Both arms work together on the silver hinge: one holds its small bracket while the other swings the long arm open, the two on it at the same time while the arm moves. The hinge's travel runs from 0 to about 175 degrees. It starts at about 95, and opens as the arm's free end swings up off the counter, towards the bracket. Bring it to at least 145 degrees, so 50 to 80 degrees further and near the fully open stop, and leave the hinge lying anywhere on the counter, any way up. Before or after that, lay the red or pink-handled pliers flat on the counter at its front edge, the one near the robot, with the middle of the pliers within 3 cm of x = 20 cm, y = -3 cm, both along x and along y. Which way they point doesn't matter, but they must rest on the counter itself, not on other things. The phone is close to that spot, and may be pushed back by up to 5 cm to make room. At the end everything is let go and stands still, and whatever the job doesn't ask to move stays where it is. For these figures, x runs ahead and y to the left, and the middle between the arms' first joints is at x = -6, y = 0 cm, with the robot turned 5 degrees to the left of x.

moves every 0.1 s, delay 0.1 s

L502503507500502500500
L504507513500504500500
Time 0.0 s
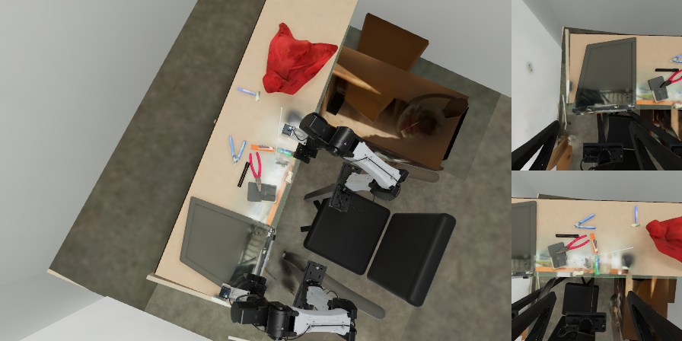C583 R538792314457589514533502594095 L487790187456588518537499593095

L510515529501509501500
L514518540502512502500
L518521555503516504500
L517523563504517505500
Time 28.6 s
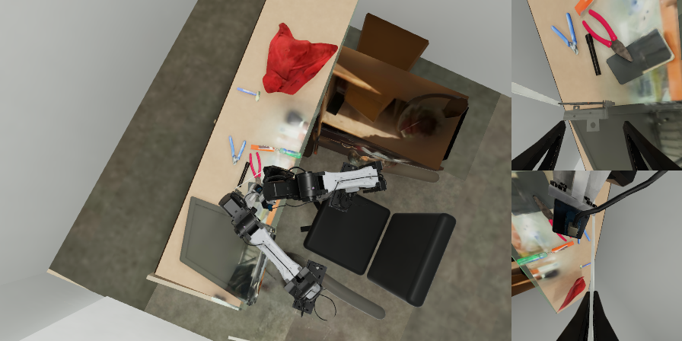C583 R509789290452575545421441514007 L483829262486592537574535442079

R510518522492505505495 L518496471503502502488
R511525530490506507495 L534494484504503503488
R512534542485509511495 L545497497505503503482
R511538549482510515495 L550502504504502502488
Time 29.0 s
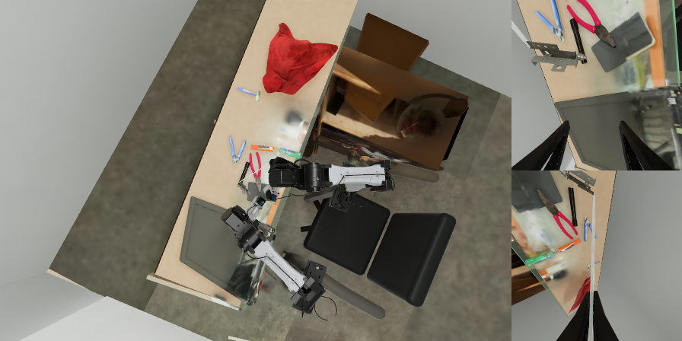C583 R516796300455578543424441527007 L488830251487592536575533442066

R509542553480510518495 L550506510504498501483
R506542553479508520495 L547509513504493500489
R503541553479507522495 L543511522505489498486
R501541554479506523495 L541513528505486496490
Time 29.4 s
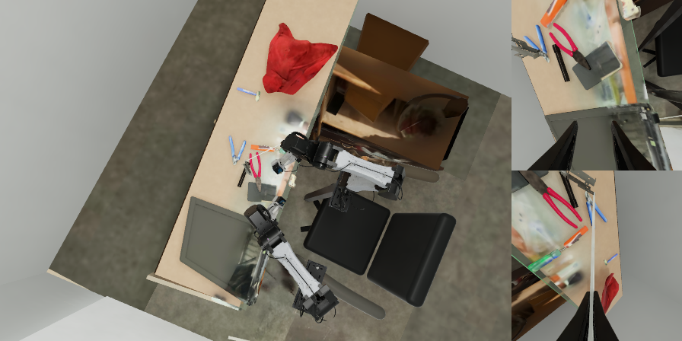C583 R528812321456582537440442555007 L507834253490592537574532440045

R501540554480506524495 L538514534506483495486
R501540555481505524495 L538516536506482494491
R501543556481505522495 L537521537505481493487
R503544556481505522495 L537525537504480492491
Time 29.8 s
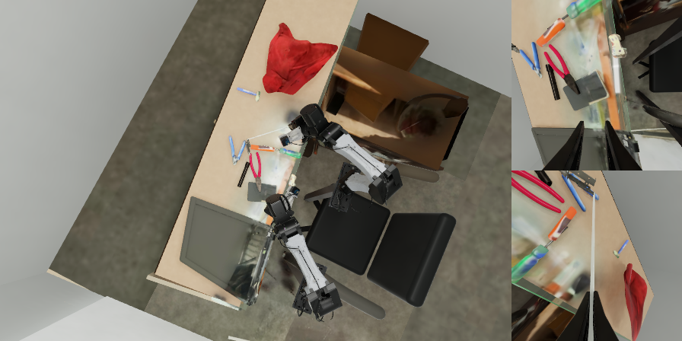C583 R535825339448580530461447575007 L521837262491591540579531447030

R502542550483504520495 L538526537503480491486
R502541544486503519495 L538524537504480491490
R498540531491499515495 L538521539505480492490
R494538522496497512495 L536517542506480493494
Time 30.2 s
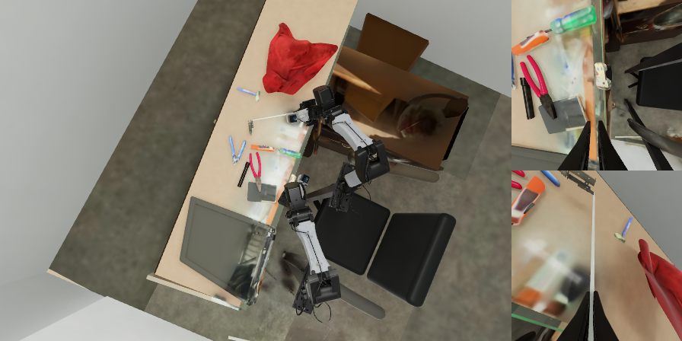C583 R543842358440577522481460590007 L536846272495592538588522459013

R491535514499496509495 L528509539507483494491
R492535509501495507495 L520505533507485496500
R494532504501495505495 L508501521506488498500
R495527500500496504495 L501498515505491500500
